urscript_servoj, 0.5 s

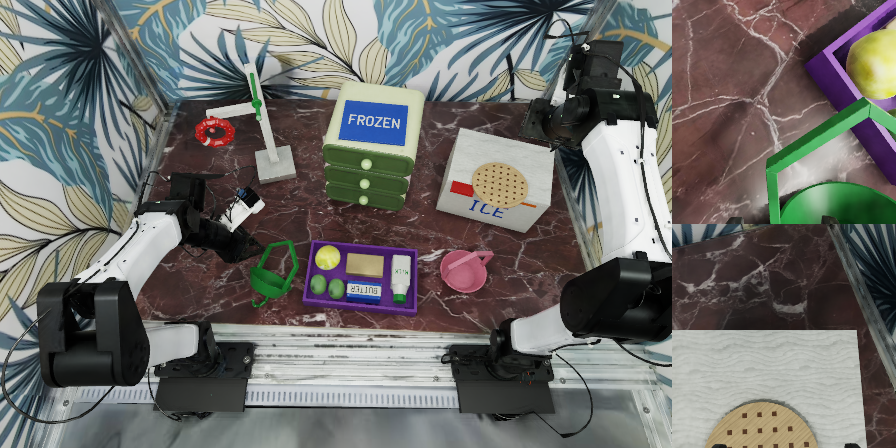R joints -6 85 91 -56 7 9, 388 -369 287, 61 -19 -77, -30 -95 -1, 50. L joints 2 72 41 -45 35 37, 228 212 93, 17 -58 -80, -67 -66 33, 33. Camera -127 11 844, 48 3 -88, 1 -100 -2
servoj([-0.1098, 1.4801, 1.5870, -0.9794, 0.1141, 0.1557]) # right
rq_move(112) # right
servoj([0.0323, 1.2600, 0.7080, -0.7922, 0.6152, 0.6451]) # left
rq_move(162) # left

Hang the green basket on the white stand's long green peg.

rq_move(111) # right
servoj([-0.0736, 1.3508, 0.6056, -0.5416, 0.5620, 0.5081]) # left
rq_move(159) # left
